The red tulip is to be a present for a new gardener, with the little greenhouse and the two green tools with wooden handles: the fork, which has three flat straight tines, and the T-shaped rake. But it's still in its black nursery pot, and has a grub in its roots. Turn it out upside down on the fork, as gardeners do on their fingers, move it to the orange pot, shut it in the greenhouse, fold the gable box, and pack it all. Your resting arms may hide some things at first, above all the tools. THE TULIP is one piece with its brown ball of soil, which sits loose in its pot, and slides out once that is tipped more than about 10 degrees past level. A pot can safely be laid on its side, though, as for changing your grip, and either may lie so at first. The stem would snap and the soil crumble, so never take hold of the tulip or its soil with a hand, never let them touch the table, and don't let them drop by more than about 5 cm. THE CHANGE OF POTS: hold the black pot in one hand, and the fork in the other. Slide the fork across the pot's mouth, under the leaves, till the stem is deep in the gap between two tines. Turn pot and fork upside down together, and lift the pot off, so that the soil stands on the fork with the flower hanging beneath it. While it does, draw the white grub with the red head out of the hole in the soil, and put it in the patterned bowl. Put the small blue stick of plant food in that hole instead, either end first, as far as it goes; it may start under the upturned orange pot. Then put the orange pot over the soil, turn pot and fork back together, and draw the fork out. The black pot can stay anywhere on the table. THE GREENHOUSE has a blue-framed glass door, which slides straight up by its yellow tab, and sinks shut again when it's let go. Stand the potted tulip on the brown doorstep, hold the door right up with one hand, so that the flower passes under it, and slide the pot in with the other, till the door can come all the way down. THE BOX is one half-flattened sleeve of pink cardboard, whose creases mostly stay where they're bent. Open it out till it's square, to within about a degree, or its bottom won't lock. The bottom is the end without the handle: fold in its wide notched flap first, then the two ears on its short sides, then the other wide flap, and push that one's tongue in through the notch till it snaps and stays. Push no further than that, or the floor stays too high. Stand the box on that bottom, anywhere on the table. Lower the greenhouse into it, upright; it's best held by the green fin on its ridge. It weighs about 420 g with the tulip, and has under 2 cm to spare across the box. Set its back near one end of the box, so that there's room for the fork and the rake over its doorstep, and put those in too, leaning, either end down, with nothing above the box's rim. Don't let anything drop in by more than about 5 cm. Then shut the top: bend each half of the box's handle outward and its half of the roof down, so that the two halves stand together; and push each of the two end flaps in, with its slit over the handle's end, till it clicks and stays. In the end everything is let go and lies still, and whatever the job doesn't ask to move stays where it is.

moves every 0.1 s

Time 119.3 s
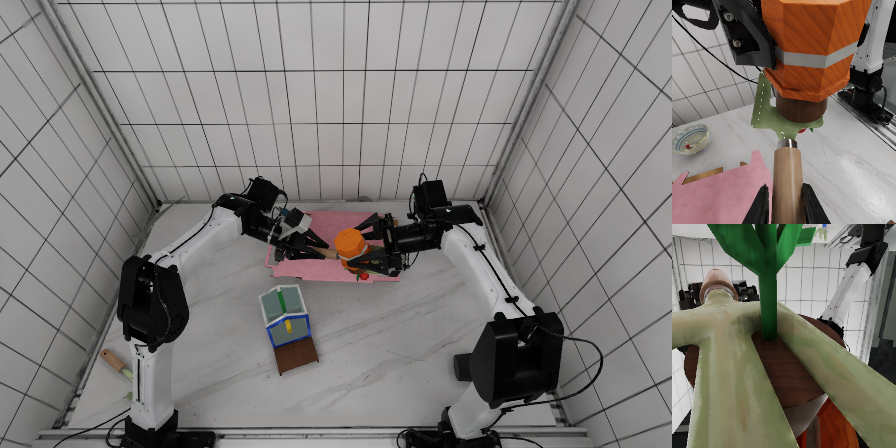C549 R504645359402518494506501400062 L491663371593524474470512405022

R498497500 L502500498
R498498500 L502501498
R498498500 L502501498
R498498500 L503501498
R498498500 L503501498
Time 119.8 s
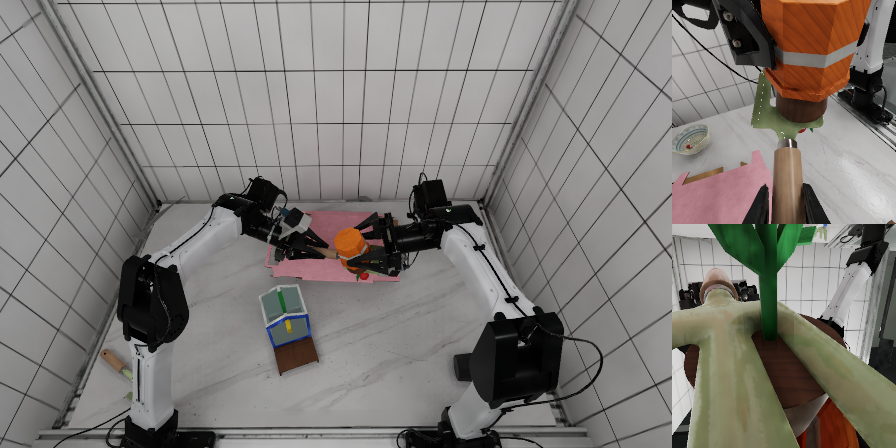C549 R504644359402517494506501400062 L491663371594524474470512405022

R498498500 L503501498
R498498500 L503501498
R499498499 L503501498
R499499499 L503501498
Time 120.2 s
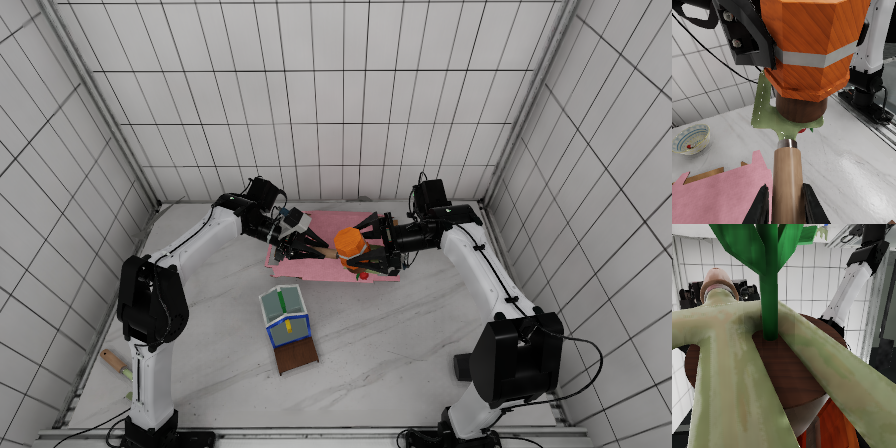C549 R504644359402517495506501400062 L491663371594524474470512405022

R499499499 L503501498
R499498499 L503501498
R498499500 L503501498
R497500501501498500490 L503501498
R496501502502496500490 L503501498
R495503502503495500490 L503501498
R499505501504496501490 L502501498
